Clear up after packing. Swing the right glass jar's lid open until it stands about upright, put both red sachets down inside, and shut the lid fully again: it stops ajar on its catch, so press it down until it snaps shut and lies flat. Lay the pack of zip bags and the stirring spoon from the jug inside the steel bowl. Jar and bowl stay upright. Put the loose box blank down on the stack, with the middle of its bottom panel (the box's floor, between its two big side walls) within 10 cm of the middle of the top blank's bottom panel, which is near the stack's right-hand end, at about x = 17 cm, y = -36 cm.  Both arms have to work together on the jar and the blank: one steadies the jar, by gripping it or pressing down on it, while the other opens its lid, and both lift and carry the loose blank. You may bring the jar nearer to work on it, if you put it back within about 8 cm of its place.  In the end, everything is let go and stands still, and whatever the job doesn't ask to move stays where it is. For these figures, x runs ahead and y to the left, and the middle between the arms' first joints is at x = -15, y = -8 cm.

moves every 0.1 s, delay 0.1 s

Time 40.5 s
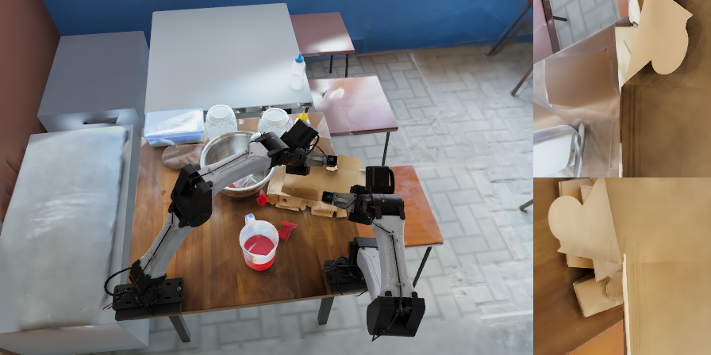C556 R562750392481584551521452585001 L535744428543578546489555417002

R494531524516481500500 L480569513497487511499
R493524519516486499500 L481555509499490508499
R496519515513492500500 L487544508501493505499
R498513514512494500500 L491536508502494503499
R498513512510495500500 L493534507502495503499
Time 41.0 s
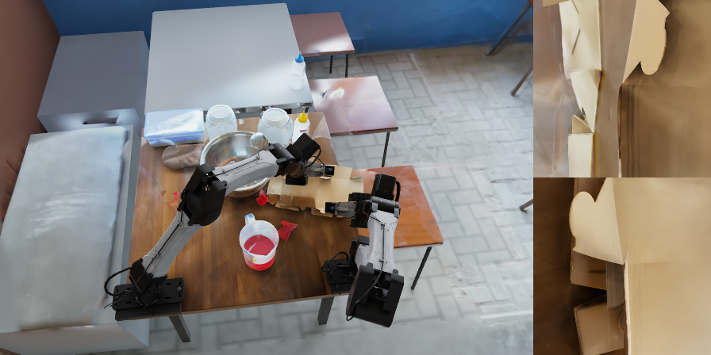C556 R563765395473581552509448585001 L532762431533583545492550414002

R497507510509496500500 L493528506501495503499
R497502509507497501500 L493523505501496504499
R497499508507497501516 L493521504501496504515
R497499507506498501516 L493521503500496504515
R497499506505498502512 L492521502500496504511
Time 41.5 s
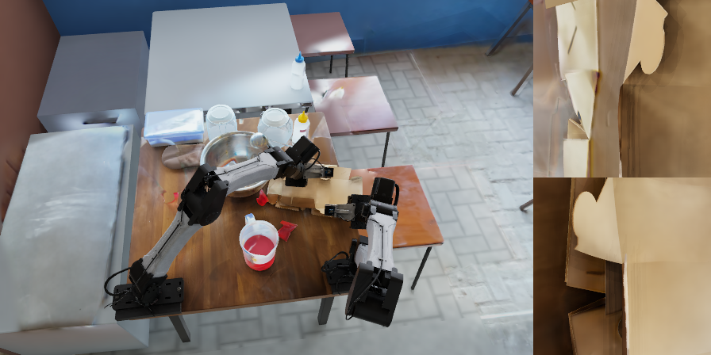C556 R563767397473579555506445583010 L532765432533582547493552415010

R496500504504498502500 L492522502500496504500
R496499503504499503500 L492521501499496504500
R496499503503499503500 L494515501499496503500
R498498502502499502500 L496506501500497501500
R499498501 L498499501
